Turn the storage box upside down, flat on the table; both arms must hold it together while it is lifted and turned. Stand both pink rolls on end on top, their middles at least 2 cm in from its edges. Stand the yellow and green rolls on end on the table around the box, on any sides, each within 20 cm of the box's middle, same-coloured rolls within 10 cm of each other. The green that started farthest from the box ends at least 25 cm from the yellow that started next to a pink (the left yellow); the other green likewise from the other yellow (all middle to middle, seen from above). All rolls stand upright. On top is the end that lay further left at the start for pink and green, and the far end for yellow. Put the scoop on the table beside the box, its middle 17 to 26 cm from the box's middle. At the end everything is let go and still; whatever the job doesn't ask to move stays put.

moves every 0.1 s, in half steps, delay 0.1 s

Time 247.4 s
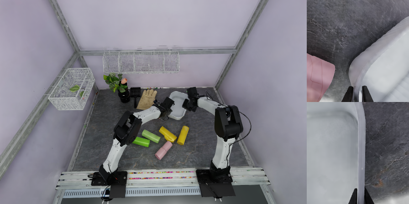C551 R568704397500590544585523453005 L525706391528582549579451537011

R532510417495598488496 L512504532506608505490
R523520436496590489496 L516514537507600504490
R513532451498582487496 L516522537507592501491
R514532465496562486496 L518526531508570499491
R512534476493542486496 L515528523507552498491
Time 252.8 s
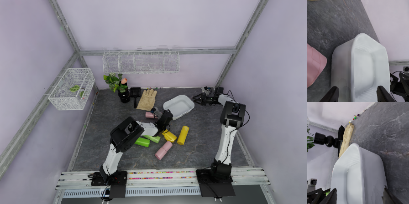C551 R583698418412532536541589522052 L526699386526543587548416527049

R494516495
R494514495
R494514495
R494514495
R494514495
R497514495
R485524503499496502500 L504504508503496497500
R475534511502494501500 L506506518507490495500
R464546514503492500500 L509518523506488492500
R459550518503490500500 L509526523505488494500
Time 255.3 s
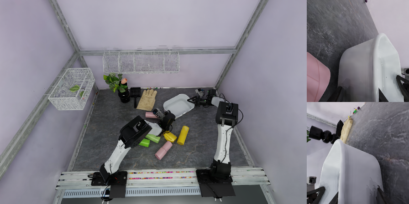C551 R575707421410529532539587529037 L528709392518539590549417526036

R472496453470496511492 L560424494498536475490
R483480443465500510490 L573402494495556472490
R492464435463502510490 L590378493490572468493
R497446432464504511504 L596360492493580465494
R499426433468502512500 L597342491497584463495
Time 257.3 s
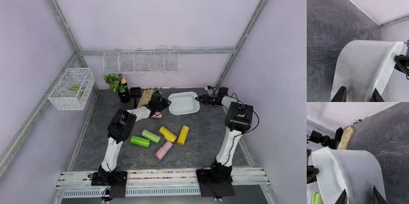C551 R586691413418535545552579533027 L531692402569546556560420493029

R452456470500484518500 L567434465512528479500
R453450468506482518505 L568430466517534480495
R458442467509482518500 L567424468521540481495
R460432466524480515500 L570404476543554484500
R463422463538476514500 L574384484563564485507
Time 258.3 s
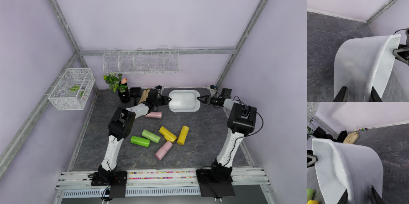C551 R588686411418527550555562557023 L532685409580533550558436450032

R462446480560480485500 L569426465582560496494
R465448483564482481494 L566438462581556501487
R465452483563484478486 L565446461580556502492
R466456484566484475492 L570456455581554503500
R468458488569484475500 L576460451581554503500
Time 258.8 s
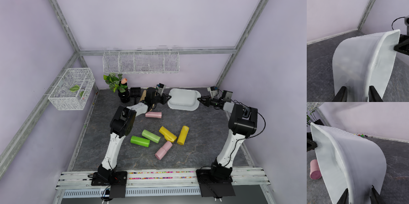C551 R588685410420522555559535573024 L533683414585522547552467421027

R471472488567486473500 L575464449583550505500
R474484491566486472500 L574466447581548506500
R474486491566488469500 L574466447581546506500
R474488494568490466500 L575464449584544506500
R474492491567492465500 L573464454583538507500
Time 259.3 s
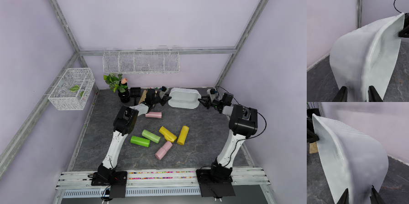C551 R590685410423517562562498578024 L535688417588515545545505411027

R471496491566494462500 L570466457584534509500
R467490490565496458504 L571468460583530510500
R467486490564500455500 L571466463582528512500
R467502493560504454500 L574478463578528514500
R467514496557508454500 L575496461574526518500
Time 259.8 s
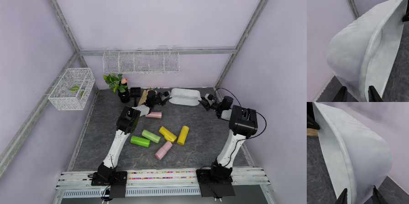C551 R591688409430515570560458568028 L536690421588509547538546420027

R467518496559512453500 L577514455568524521504
R470520495559514453500 L581526451566524524500
R473532495554518452505 L584548448555522528505
R478540495547520451505 L587558450547520532500
R476566488522518456506 L584576445529518537500
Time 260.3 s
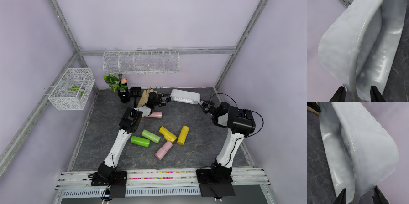C551 R592694408446510583548422541034 L538697425585507553528579445034

R476590479498516462500 L582594438513520543500
R468586460488498468508 L566588417502534544509
R463572445483478470507 L548576397498548543509
R464550453486470470507 L546550397502554538508
R469524466493466468500 L545514404507556535500
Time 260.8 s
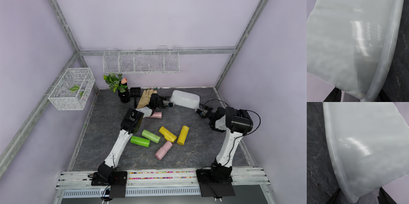C551 R593707403452525584534417544044 L538709423583523551506587451043

R472500474502466467500 L543496416508554533500
R473496477504466467500 L542498420510552532500
R476498479504468467500 L541504424511550533500
R480500480506470465500 L537510429511546533500
R480500483504472464500 L537518429510544535500
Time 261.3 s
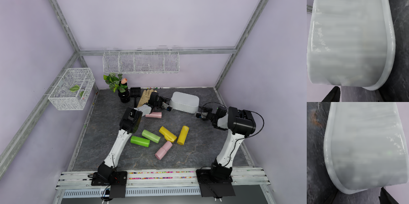C551 R594711401449538577509413548046 L536712421582538542478590462045

R479500485504472464500 L537530429506542536500
R475500486504474467494 L540528429504540535493
R471500488505476470494 L545524425503538531493
R472500489503482479495 L548516431499532520495
R472500489499486486500 L550508435497528510500
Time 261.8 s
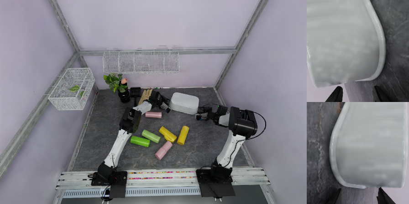C551 R595711401449545574485411544039 L534713421577551539455586477038

R471500488496490492500 L553508435490524505500
R471500488495492496500 L553508435489522501500
R471500488496492499500 L553508435487522500500
R471500488494492500500 L553508435486522498500
R471500488494492500500 L553508435486522498500
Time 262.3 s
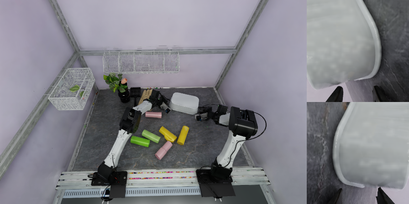C551 R595712401450546573482412543039 L534713421576552539452585479038

R469500487493494502500 L553508435486520498500
R469500487495494503500 L556508434484520497500
R469500487495494503500 L554508436484520497500
R469500487495494503500 L553508435484520497500
R469500487495494503500 L554508433484520497500
R469500487495494503500 L556508434484520497500
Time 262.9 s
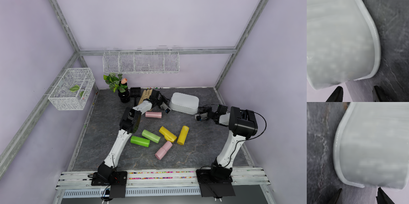C551 R595712401450546573482412543039 L534713421576552539452585479038

R472506484493494505500 L552502436484520494500
R472514481492496509500 L547494438482518493500
R480518480492498506500 L538500446483516496500
R487522481490500505500 L529506451483512496500
R495522485490504502500 L519510459481508497500
R502522486489506501500 L510514464482506500500
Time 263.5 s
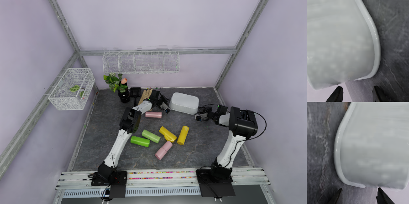C551 R595712400450546573482412544039 L534713421576552539452585479038

R500522484489506501500 L511514462482506500500
R500520487489506501500 L513512464483506499500
R500518487490504502500 L514510465484506497500
R500518487490504502500 L516508466484506497500
R500518487490506502500 L516508466484506497500
R500518487490504502500 L516508466484506497500
R500518487490504502500 L516508466484506497500
R500518487490504502500 L514508465484506497500
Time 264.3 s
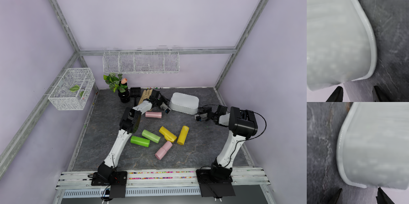C551 R595712400450547573482412544039 L534714420575554538452584477038

R500518487490504502500 L513508466486506498500
R500518487490504502500 L514508468487508500500
R500518487492504501500 L514508468487508500500
R500518487492504501500 L513508469487508500500
R502516488492504501500 L513506469487508500500
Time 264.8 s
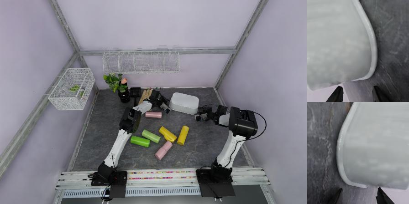C551 R595712400451547573482412544039 L534714420575553538452585476038

R501516490492504501500 L513508469487508500500
R501516490492504501500 L513508469487508500500
R501516490492504501500 L513508469487508500500
R501516490492504501500 L513506469487508500500
R501516490492504501500 L513506469487508500500
R501514490492504501500 L513506469489506501500
R502514491492504501500 L515506470490508499500
R513512488493502502500 L502504476490506499500
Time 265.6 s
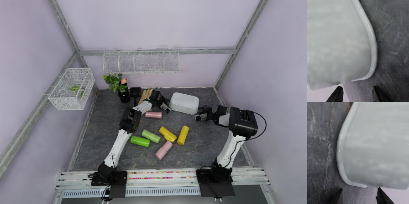C551 R595712400452547574483412545038 L534714420576554538452584476038

R524510484493502502500 L490506478490506499500
R538504480493502502500 L475500484490506499500
R549498476493500502500 L461496490490506499500
R558486478492504504500 L452484498493504502500
R562476482492506506500 L445472506495502503500
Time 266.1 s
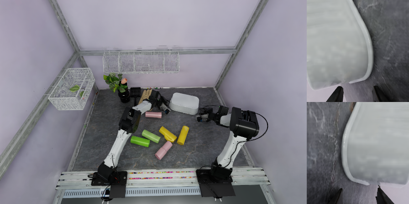C551 R598712397450549572484414548038 L533714417578554532453584475037

R553460490495506506500 L446454511
R544446498500502506500 L453436512502500501500
R538422498501502508500 L457410511503500500500
R538398498501504511500 L458384509505502497500
R530386505488520527500 L452382501474472491500
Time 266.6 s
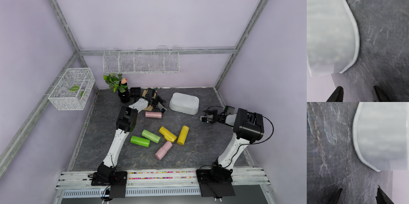C551 R604710392450555567493420560038 L524712416576559528449580467037

R519390508474538543500 L443388493442442485500
R506408508462546554500 L450402484422424481500
R505424507457550560500 L457426479413416479500
R504432508455550559500 L463446479410414479500
R505432510455550559500 L464456477409412478500
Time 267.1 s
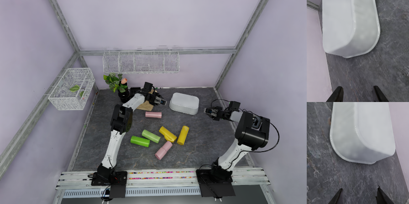C551 R603699389449558563532444577038 L518698412571565528477559422037

R505428510456552557500 L466448481414412477500
R504426508455552556500 L468434486419410475500
R499424504453552555509 L466430487422408478500
R497420503452552554509 L465434486423406479500
R494414495449548551515 L463436485425404481508
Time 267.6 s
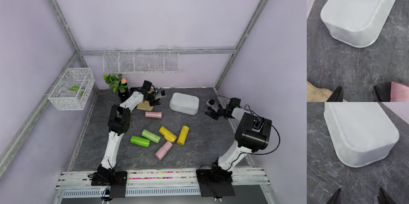C551 R600694387446563556568493573046 L513695406564573524528506404037

R490410487446546551511 L462436486427402480508
R502398470462510533520 L460432485431402483509
R513392451480476517515 L460432485433400483500
R541398467517452496508 L462434483435398484507
R564424481540442484500 L460438482435398487505
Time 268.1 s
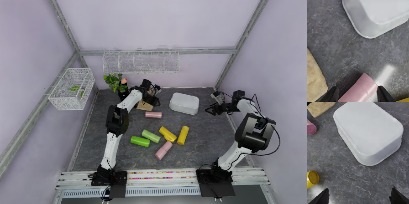C551 R603676382439567542569518570071 L507691398555581518576459450052

R565460492537462487500 L459444481435396490508
R561472505529482491500 L456448481437396491505
R546484513525494492500 L456458478439394495508
R542488525525500492500 L456462478439394498506
R528484526522500495500 L454476480439392503509
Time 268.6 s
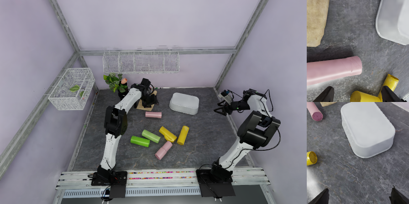C551 R610675380438567541562510578071 L502690392548587511586451516064

R519478524520500496500 L456492481437390507506
R516478521518500497500 L454500480438390511505
R517478520518500497500 L454506480439390513500
R520478520518500497500 L456518481438388518500
R520478520518500497500 L457530482437388522500
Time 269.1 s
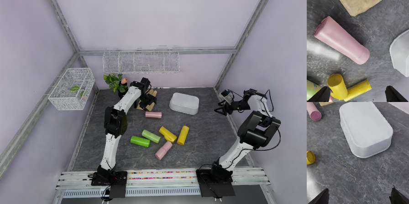C551 R610675380439567541562509578071 L497688387539592503551476583071

R520478520518500497500 L461550490441392523500
R520478520518500497500 L462562492444398526500
R517478520518500497500 L479568506466432518500
R514478520517500499500 L495568522488466508500
R514480517514500499500 L499544523502488504500
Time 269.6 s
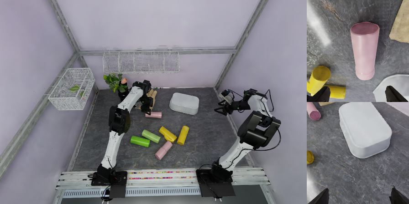C551 R611675381439567543562507578071 L495697386532595494511502599071

R511480515511500499500 L497526519507498501500
R511482515511500499500 L490508515506498502500
R510484513510500501500 L485500508
R508486512510500501500 L485492508
R509486511510500501500 L488492508
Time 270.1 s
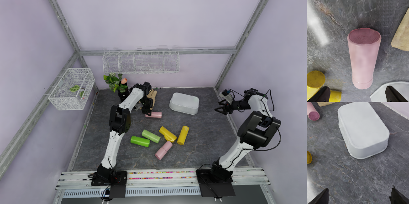C551 R611674381439567543562505579071 L496700386532595495510502599071

R509486511508500499500 L488492508
R509486511508500499500 L488492508
R509486511508500499500 L488492508
R509488511508502499500 L489492507
R509488511507502501500 L489492507
R509488511507502501500 L489492507
R508488509507500501500 L488492508
R508488509507500501500 L488492508
R508488509507502501500 L488492508
R509488511507502501500 L489492507
R508488509507502501500 L488492508
R508488509507502501500 L491492508
R508488509507500501500 L491490508
R508488509507500501500 L491490508
R508488509507502501500 L491492508
R508488509507502501500 L491490508
R509488511507502501500 L491490508
R508488509507502501500 L491490508
R508488509507502501500 L491490508
R508488509507502501500 L491490508
R508488509507500501500 L492492506
R508488509507500501500 L492490506
R508488509507502501500 L495490506
R508490509507500501500 L495490506
R506490508507500501500 L495490506
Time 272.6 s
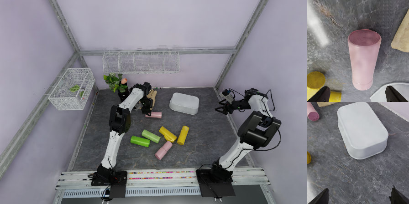C551 R611673382439566544562504578071 L495701387531595495510502599071

R506490508506500500500 L496490505
R506492508 L496490505
R505490510 L496490505
R505490510 L498516514503498500500
R506492508 L499542523503496500500
R505492507 L509572523504496501500
R505492507 L517602520503498500500
R505492507 L519610508499498502500
R505492507 L519604503
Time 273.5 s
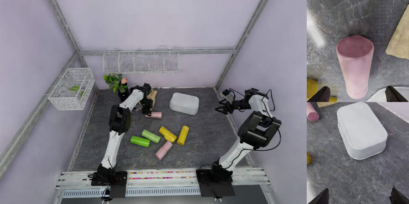C551 R612673382439566544562504578071 L495708390532595499509498600071

R505492507 L513584498496498502500
R505492507 L510568495493500502500
R505492507 L508550496493500502460
R503496505 L505544494493500502460
R502498504 L505538494493500502460
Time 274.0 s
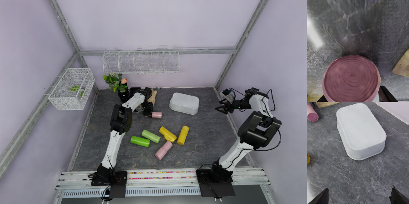C551 R612672382440566545562503578071 L496715390532595499509498600039

L505536494493500502461
L505536494495500503462
L505536494495500503462
L505536494493500502490
L505536494493500502490
L501506490493500502490
L498476487493500502490
L494446479489500504490
